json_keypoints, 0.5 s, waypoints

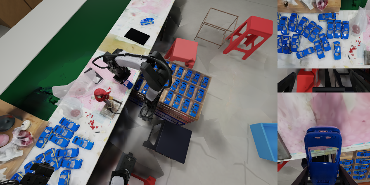R 232 -288 319, -4 1 -100, -19 -98 0, 50. L 272 270 549, 48 -1 -88, 0 -100 1, 92. Camera 0 0 1026, 14 -33 -93, -92 -39 0
{"right": {"points": [237.3, -289.6, 438.8, 239.1, -253.8, 319.1, 225.6, -322.8, 318.9]}, "left": {"points": [214.6, 270.7, 653.9, 271.9, 213.7, 549.0, 272.4, 325.5, 548.1]}}

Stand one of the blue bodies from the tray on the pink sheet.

{"right": {"points": [296.0, -253.7, 428.8, 294.9, -227.2, 308.9, 293.8, -278.9, 308.6]}, "left": {"points": [214.6, 270.7, 654.0, 271.9, 213.7, 549.1, 272.5, 325.5, 548.3]}}
